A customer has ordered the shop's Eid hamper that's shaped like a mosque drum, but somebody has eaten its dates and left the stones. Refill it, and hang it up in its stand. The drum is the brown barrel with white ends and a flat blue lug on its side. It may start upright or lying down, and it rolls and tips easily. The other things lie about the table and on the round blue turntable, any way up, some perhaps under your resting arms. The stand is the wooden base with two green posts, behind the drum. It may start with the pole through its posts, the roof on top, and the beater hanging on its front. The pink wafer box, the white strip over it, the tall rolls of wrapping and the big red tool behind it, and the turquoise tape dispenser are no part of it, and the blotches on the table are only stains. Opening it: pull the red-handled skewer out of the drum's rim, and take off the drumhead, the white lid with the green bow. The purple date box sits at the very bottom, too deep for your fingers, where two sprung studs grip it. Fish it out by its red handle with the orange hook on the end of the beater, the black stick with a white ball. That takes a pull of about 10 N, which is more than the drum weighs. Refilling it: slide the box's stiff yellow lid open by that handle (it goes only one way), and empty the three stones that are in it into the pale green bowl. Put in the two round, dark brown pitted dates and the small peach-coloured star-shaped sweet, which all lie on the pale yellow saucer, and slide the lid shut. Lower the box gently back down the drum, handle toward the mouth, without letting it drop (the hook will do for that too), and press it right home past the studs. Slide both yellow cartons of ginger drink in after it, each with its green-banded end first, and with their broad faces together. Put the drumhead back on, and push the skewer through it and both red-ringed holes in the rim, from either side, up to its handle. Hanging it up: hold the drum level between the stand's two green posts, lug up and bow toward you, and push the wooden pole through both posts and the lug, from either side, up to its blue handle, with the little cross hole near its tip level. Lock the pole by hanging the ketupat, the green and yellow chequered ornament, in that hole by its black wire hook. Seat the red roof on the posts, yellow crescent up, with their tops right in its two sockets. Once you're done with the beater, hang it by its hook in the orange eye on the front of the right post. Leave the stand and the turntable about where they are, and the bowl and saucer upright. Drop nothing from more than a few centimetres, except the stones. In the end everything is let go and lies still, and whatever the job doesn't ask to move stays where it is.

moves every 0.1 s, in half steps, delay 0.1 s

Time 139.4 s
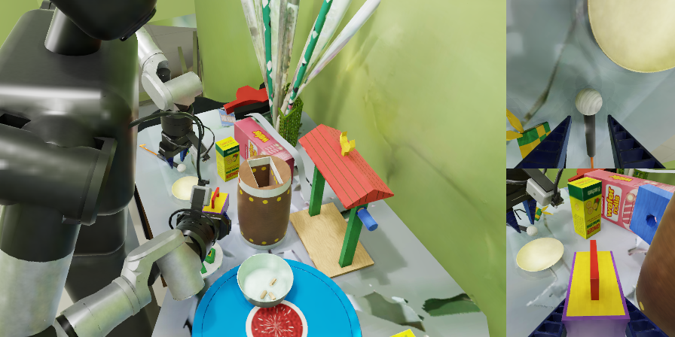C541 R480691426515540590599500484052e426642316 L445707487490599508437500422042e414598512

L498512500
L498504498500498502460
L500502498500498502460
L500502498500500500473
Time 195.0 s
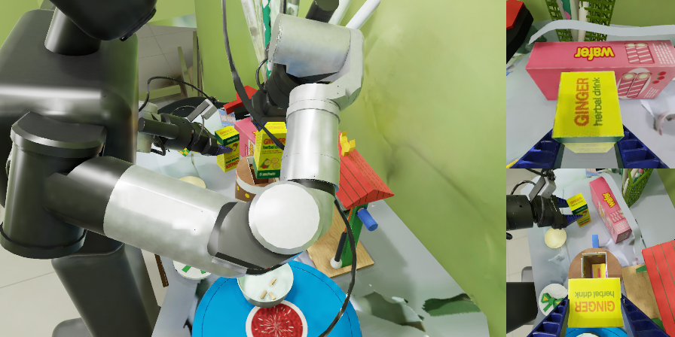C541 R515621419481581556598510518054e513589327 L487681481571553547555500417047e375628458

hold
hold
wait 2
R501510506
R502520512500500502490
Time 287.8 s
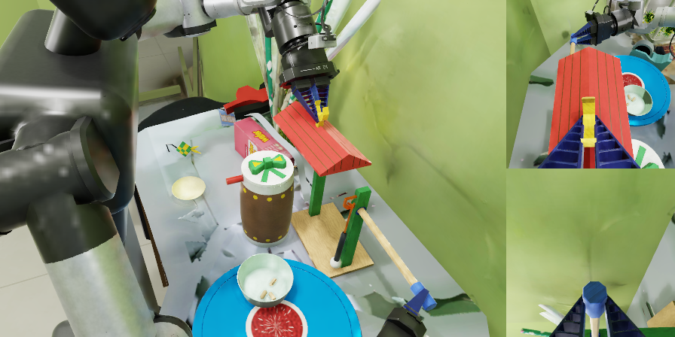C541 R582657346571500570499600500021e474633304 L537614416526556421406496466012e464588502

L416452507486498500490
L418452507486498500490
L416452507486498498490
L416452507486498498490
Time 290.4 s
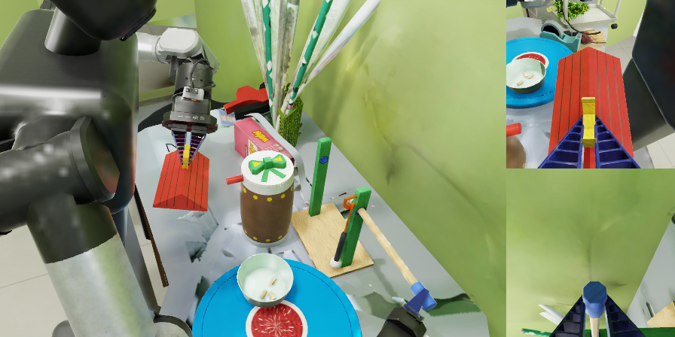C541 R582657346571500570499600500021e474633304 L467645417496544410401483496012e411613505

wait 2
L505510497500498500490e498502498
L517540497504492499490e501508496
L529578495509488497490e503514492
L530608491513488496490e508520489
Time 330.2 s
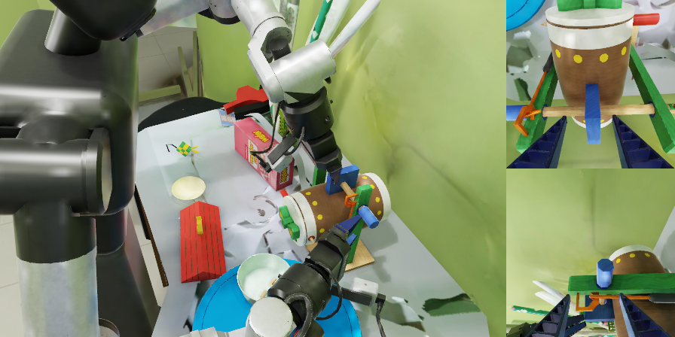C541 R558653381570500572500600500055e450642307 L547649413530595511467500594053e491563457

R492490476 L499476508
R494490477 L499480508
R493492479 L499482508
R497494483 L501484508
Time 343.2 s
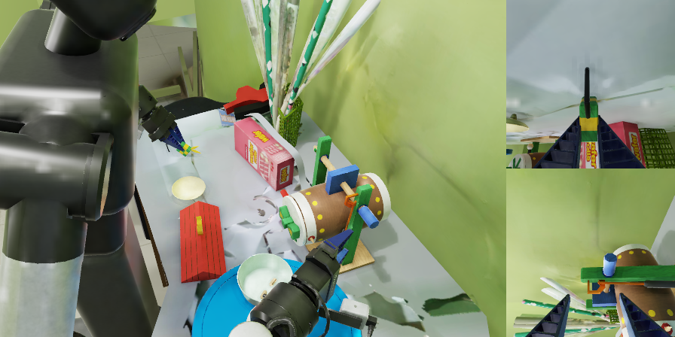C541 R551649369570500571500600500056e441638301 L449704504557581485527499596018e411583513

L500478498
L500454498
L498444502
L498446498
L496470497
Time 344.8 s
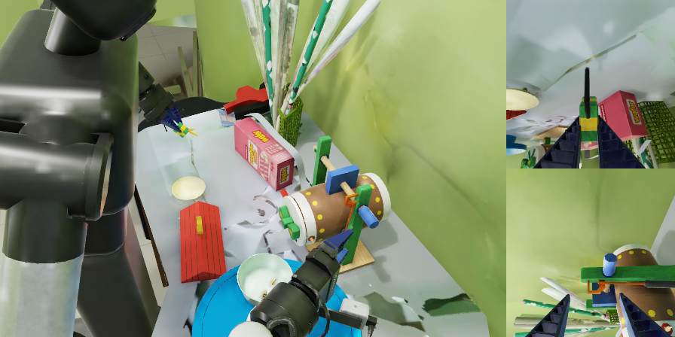C541 R551649369570500571500600500056e441638301 L450685504555583489536489593018e416564512

L509502493496498497490e498506502
L534500479487488490490e495518503
L571496463475474480490e493534507
L604490446462462472490e491552509
L628478435449454464490e491570509
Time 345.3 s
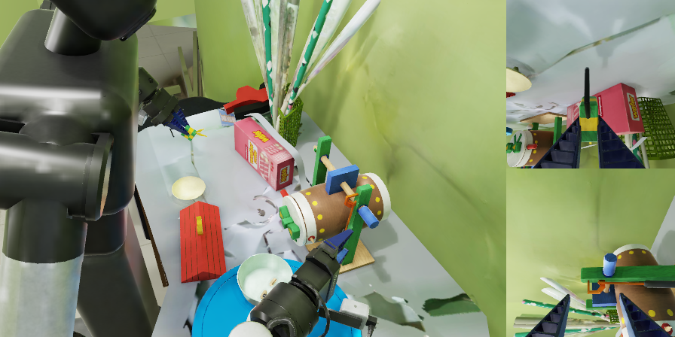C541 R551649369570500571500600500056e441638301 L459685499564576487521499598018e415569513

L645464430436446457490e493584505
L651452431426442456490e500596502
L650438435416440456490e507602495
L643428444406440457490e514608486
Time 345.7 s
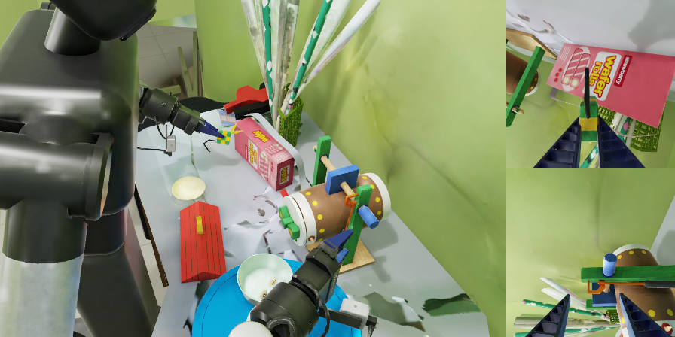C541 R551649369570500571500600500056e441638301 L488678486588546489487547587018e414587513

L630426450400440456490e524612477
L613430453397442459490e534614467
L597438453395448463490e541608458
L580446454394452465490e549598449
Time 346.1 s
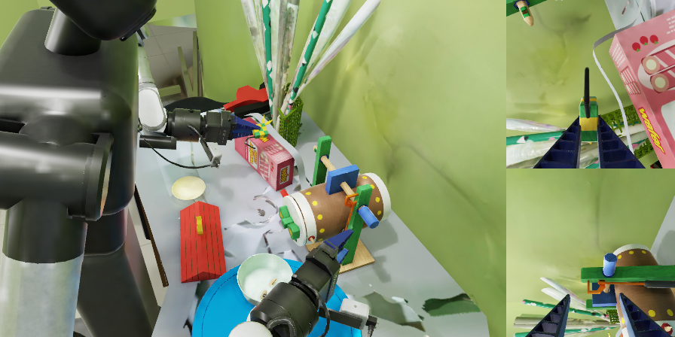C541 R551649369570500571500600500056e441638301 L510666477598519507480593532018e418607509

L564458452398458469490e554588444
L551470445403464474490e554576440
L540478442410468480490e552566437
L530484438421472485490e551554437
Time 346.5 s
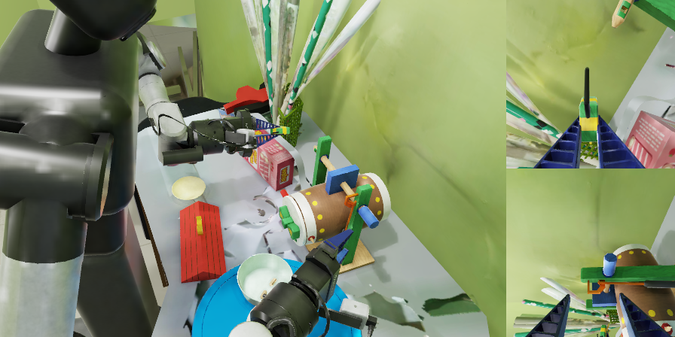C541 R551649369570500571500600500056e441638301 L524658466594513531506585447018e429627496

L524486441433478489490e543542444
L517488446447484492490e536530453
L511492459460490494490e526520466
L508494475478494497490e515510480
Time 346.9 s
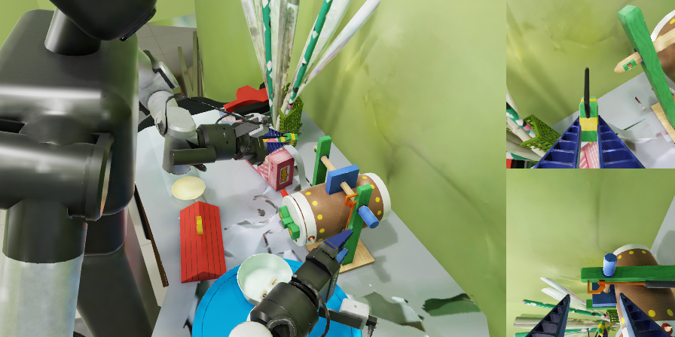C541 R551649369570500571500600500056e441638301 L528657455590522537521552417018e437636486

L504496490492498499490e509504491
L503496496
hold
hold
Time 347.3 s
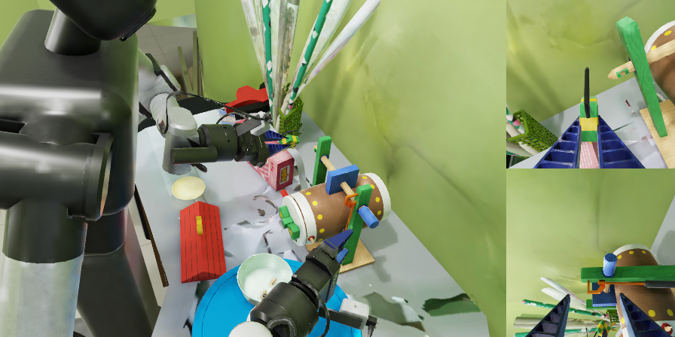C541 R551649369570500571500600500056e441638301 L529656453590524537523546414018e439637483

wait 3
L513520496493494505490e513508482
L537564482475482514490e533524445
L550592465460472520490e548532414
L538574468467476517490e542522428
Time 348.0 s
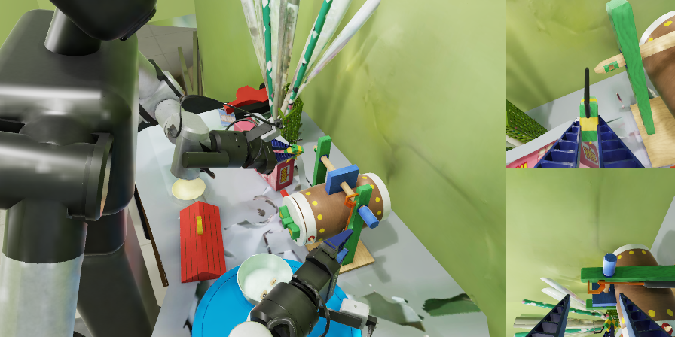C541 R551649369570500571500600500056e441638301 L533665449584536540527536411018e443639478

L516532486487488508490e520508465
L504506501
hold
hold
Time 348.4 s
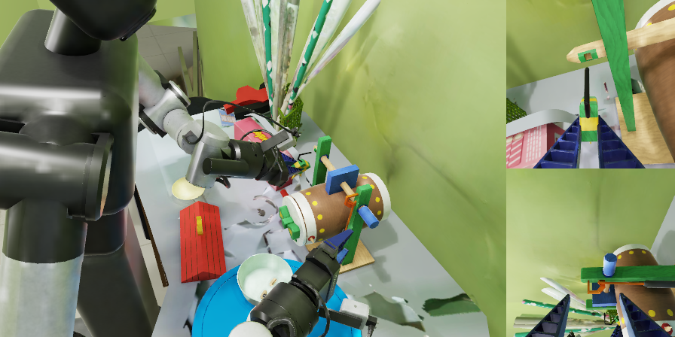C541 R551649369570500571500600500056e441638301 L537672446579544542532529410018e447642470

hold
L502500500
L504500499
L506500501
L506500501e488510484
L506498501e487512482
L502504500
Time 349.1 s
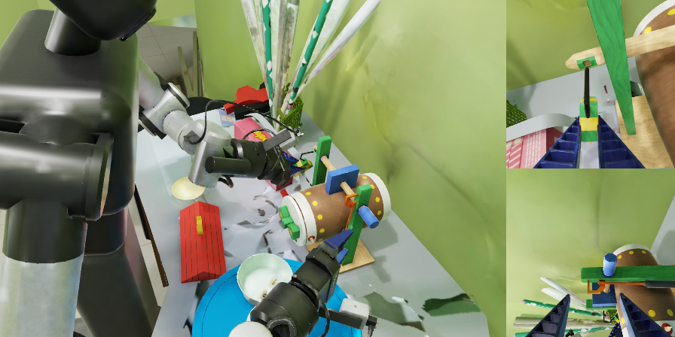C541 R551649369570500571500600500056e441638301 L538671446579544542532529410018e446642469

L506502501
L504500501
hold
Le494506489
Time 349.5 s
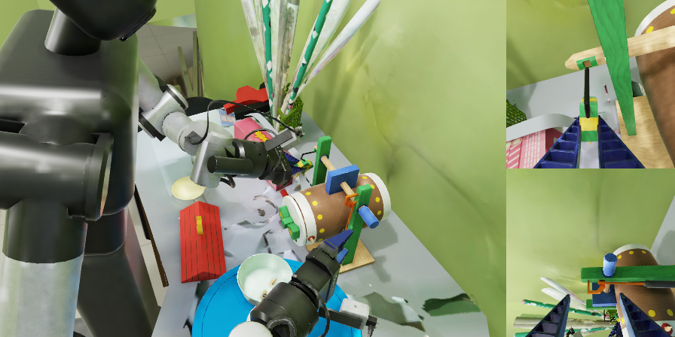C541 R551649369570500571500600500056e441638301 L538672447579544543532529410018e446643468

Le494506489
hold
hold
hold
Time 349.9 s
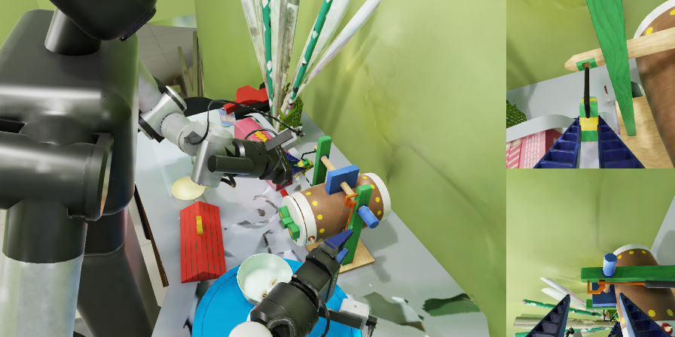C541 R551649369570500571500600500056e441638301 L539672447579544542532529410018e445643467

L502500500
L506500501
L506500503
L506500501
L506500501e500504490
L506500501e498504489
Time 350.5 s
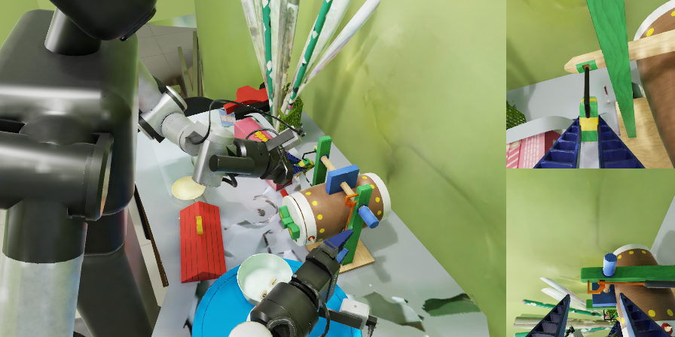C541 R551649369570500571500600500056e441638301 L540672447579544542532529410018e445643467

L504502503
L506502503
L506502503
L506500503
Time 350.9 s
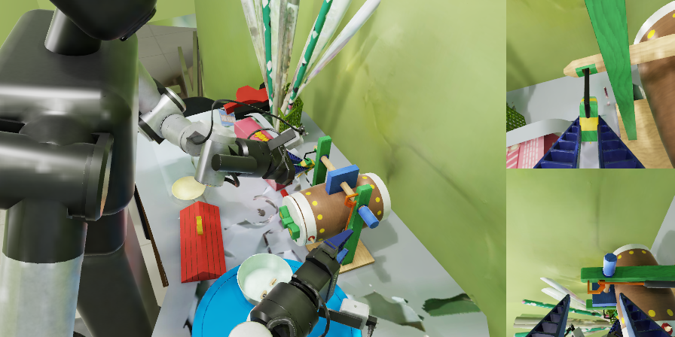C541 R551649369570500571500600500056e441638301 L541672447579544542532529410018e445644466

L506500501
L506500501
L506500503
L508500503
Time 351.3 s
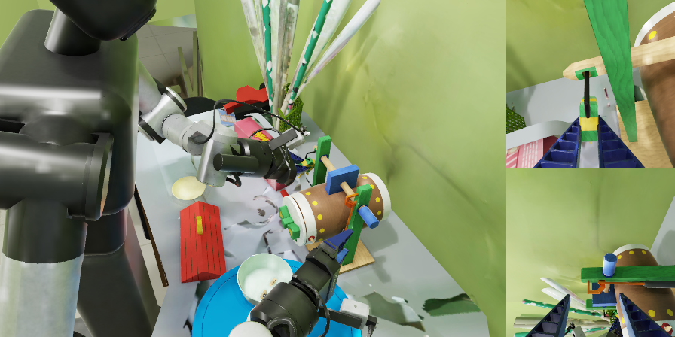C541 R551649369570500571500600500056e441638301 L541672448579544542532529410018e445644466

L508500503
L506500503
L506500501
L508500503
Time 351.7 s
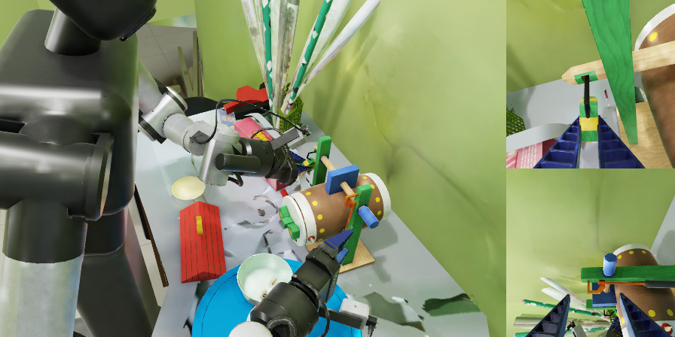C541 R551649369570500571500600500056e441638301 L542672448579545542532529410018e445644466

L508500503
L508498503
L506498501
L506500501
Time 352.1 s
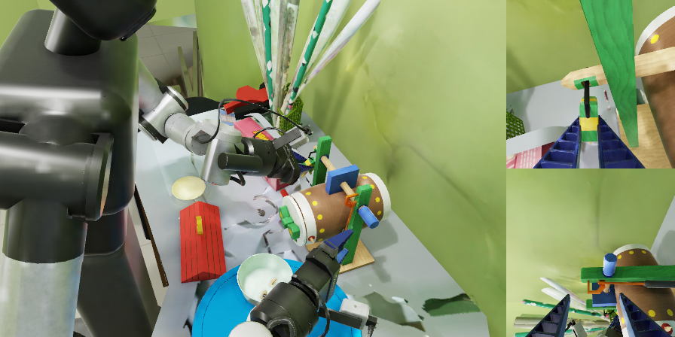C541 R551649369570500571500600500056e441638301 L544672449579545542532529410018e446643466

L506500501
L508500503
L508500503
L506500503
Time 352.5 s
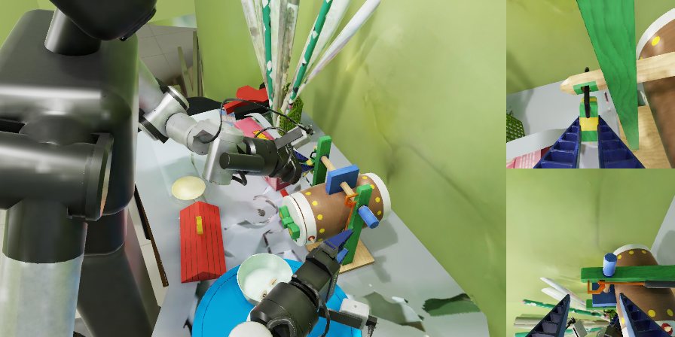C541 R551649369570500571500600500056e441638301 L545672449579545542532529410018e447643466

hold
hold
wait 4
L500500500500498502514
L500500500500498502509
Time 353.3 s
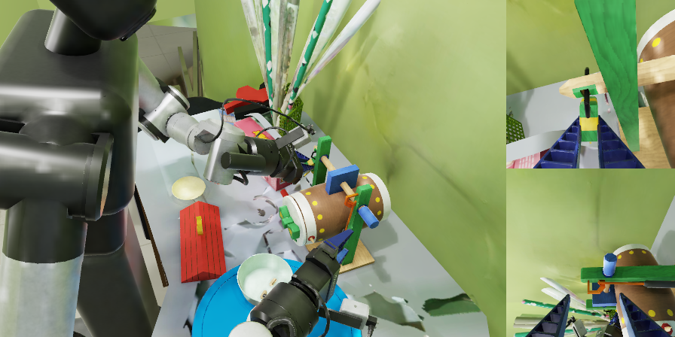C541 R551649369570500571500600500056e441638301 L545672449579545543532529410019e447643466

L500500498500500500506
hold
hold
hold
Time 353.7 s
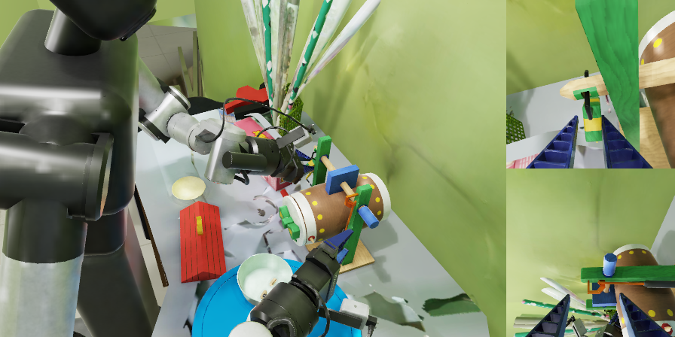C541 R551649369570500571500600500056e441638301 L545672449578545543533529410027e448643466

L491496494
L483492489
L480490489
L482492489
L483494489
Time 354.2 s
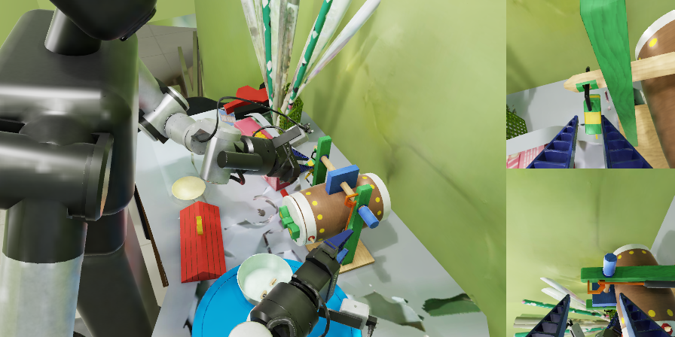C541 R551649369570500571500600500056e441638301 L543670448579545543533529410027e447643465

L483494489
L485494492
L487494492
L489496492
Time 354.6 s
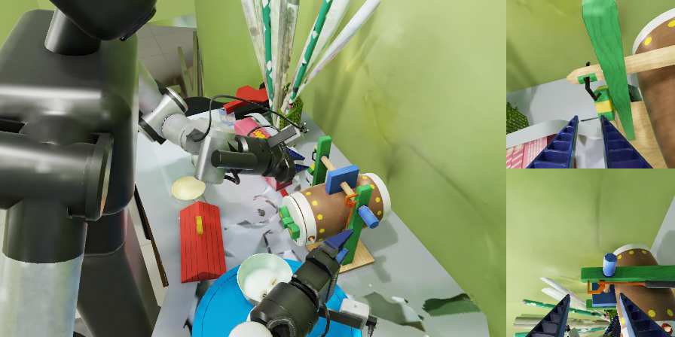C541 R551649369570500571500600500056e441638301 L540669446579545543533529410027e446644465

L489496492e486508488
L491498494e486508486
L490498496
L492496497
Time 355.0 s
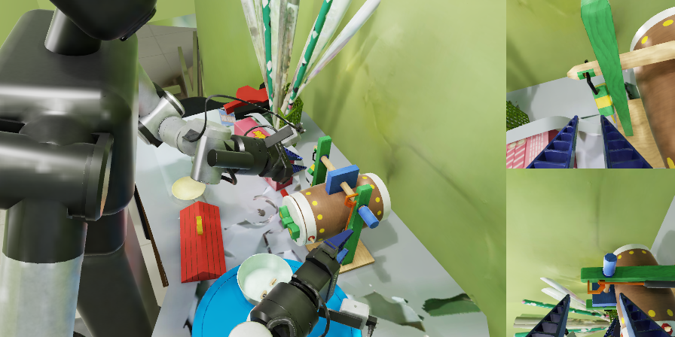C541 R551649369570500571500600500056e441638301 L538668445579545543532529410027e444645463

L493498495
L493498495
L492498497
L493498495
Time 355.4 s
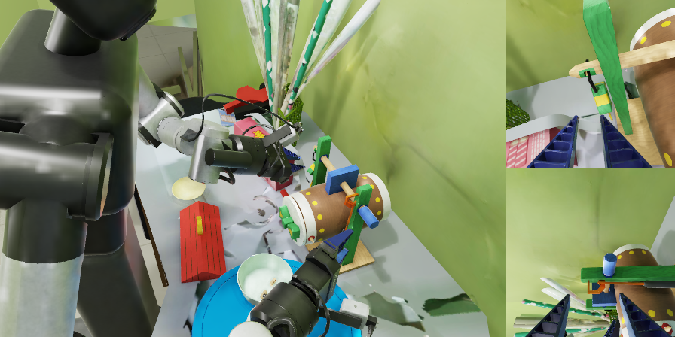C541 R551649369570500571500600500056e441638301 L537667445579545543533529410027e443645463

L493498495e488506488
L493498495e486508486
L492498497
L492498497
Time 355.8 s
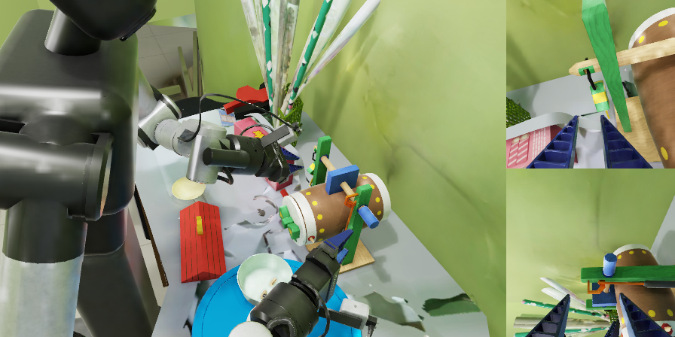C541 R551649369570500571500600500056e441638301 L536667444579545543532529410027e442646461

L492498497
L492498497
L492498497
L494500497
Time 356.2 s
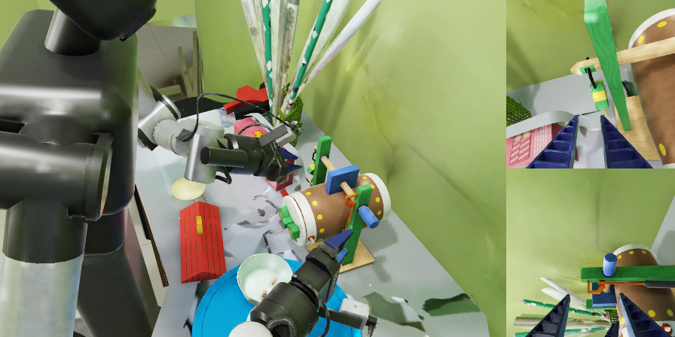C541 R551649369570500571500600500056e441638301 L535666444579545543533529410027e441646461

L496500497
hold
hold
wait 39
L492494501499516504518
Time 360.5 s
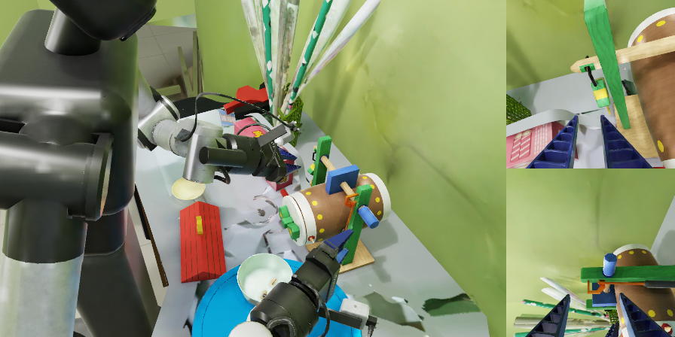C541 R551649369570500571500600500056e441638301 L534666443578545543532529410027e440646462

L484488499500532510518
L479482505500534510510
L481480503499534508500
L481480505498536510500
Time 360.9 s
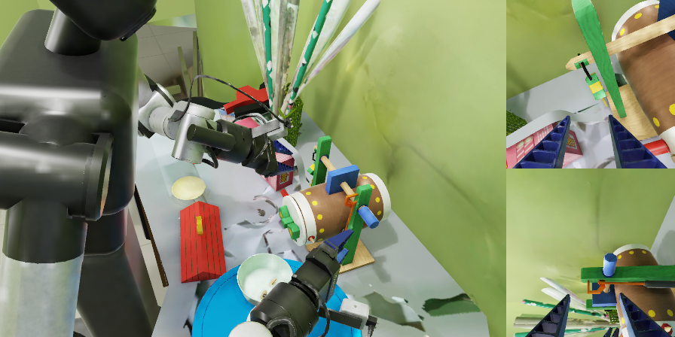C541 R551649369570500571500600500056e441638301 L531664443582551525510531405045e436643473

L481478507498536510500e470460576
L481476507499536508500e472452576
L479480507499534508500
L481478507499534508500
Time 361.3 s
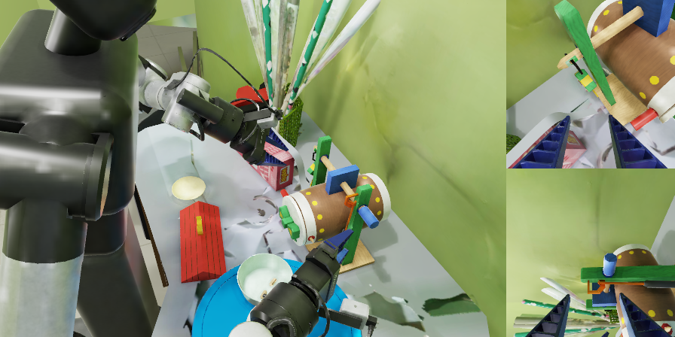C541 R551649369570500571500600500056e441638301 L526661443582558502481529406045e431634489

L481478505500536510500
L483478507501536508500
L485476508501534508500
L482480509501534508500
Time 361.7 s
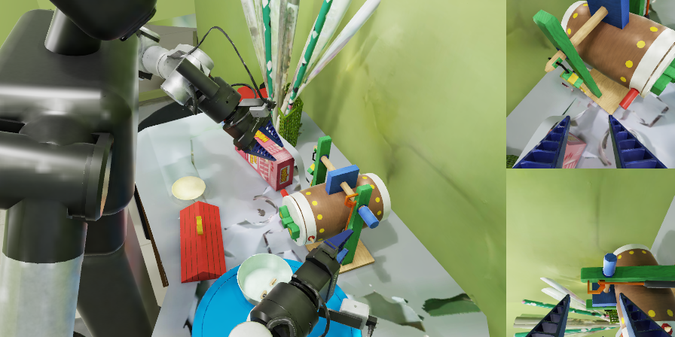C541 R551649369570500571500600500056e441638301 L522658442575563482457526413045e428619503

L484478510501536508500
L484482512500534510500
L488480512501534508500
L486480510501534508500
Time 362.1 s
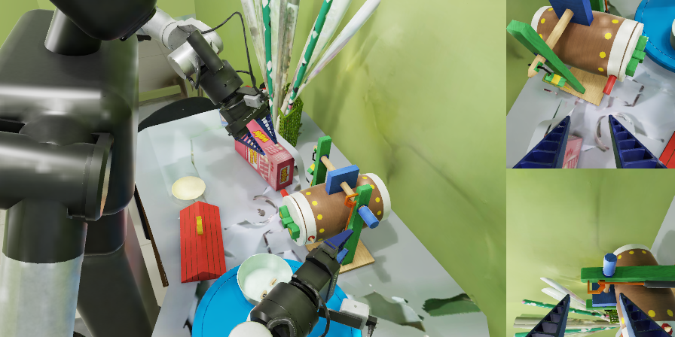C541 R551649369570500571500600500056e441638301 L516654442560569460431520431045e427595513

L486482512501532508500
L486480510501532508500
L486480510500532510500
L496488510499518506500
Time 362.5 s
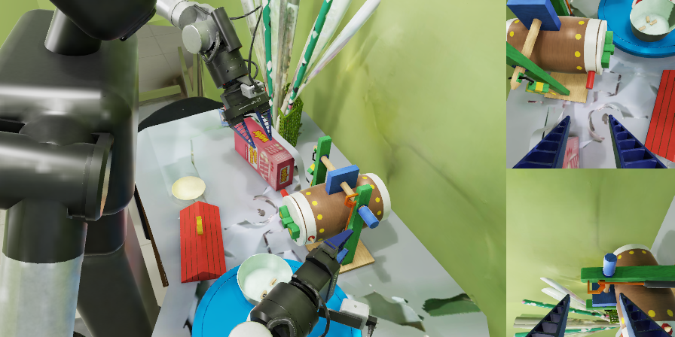C541 R551649369570500571500600500056e441638301 L511651443544573447415515449045e429581515

L509492507
L504496501
hold
hold
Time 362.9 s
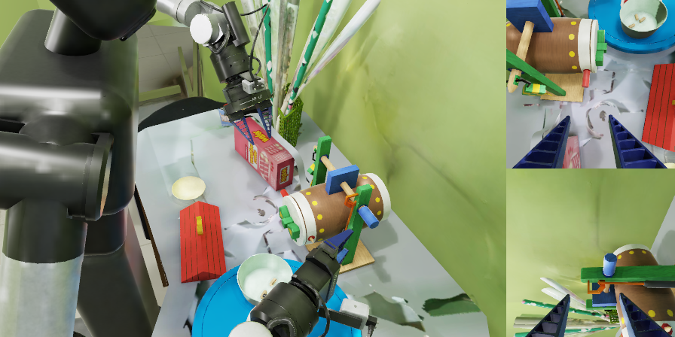C541 R551649369570500571500600500056e441638301 L511650444538574444411512456045e430582515

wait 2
L493512495502502500500e500508500
L464548482503510507500e498536500
L425592462502518514500e493572495
L395618445503524517500e482598487
L378622430501526516500e469614477
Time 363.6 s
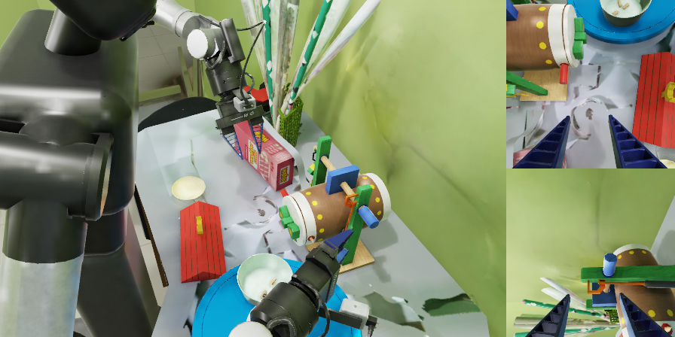C541 R551649369570500571500600500056e441638301 L501663439529577443407509465045e429591513

L375608421500524514500e457616465
L385588421498520512500e448608455
L405564424497516508500e449590451
L429542440497510504500e454566456
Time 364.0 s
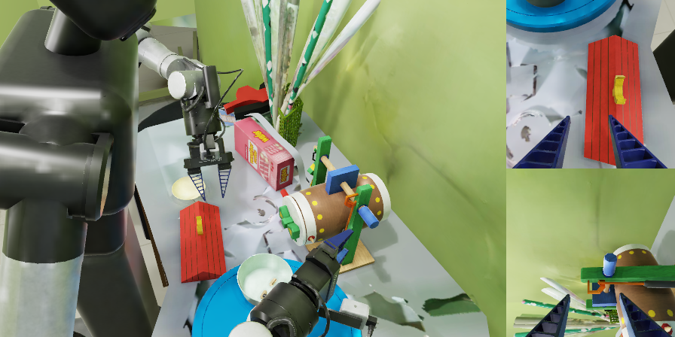C541 R551649369570500571500600500056e441638301 L480682426514579441402502480045e422612507

L455522463e468538471
L480508485e488514488
L494502497
hold
